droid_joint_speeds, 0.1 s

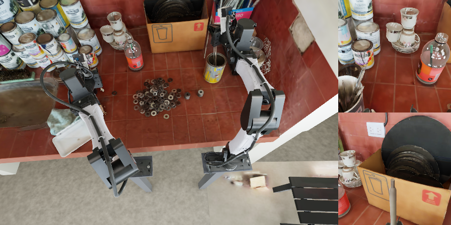R joints -3 94 80 7 -31 -2, 510 -166 349, 87 48 -11, 48 -87 -3, 3. L joints 29 65 51 -6 26 7, 360 353 280, 95 5 -30, 6 -100 3, 33. Camera -198 44 902, 47 -1 -88, -5 -100 -2

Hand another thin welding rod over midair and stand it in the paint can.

[-0.10, 0.05, 0.03, 0.01, 0.06, 0.04, 1.00, 0.06, 0.07, -0.02, 0.05, -0.08, 0.02, 0.64]
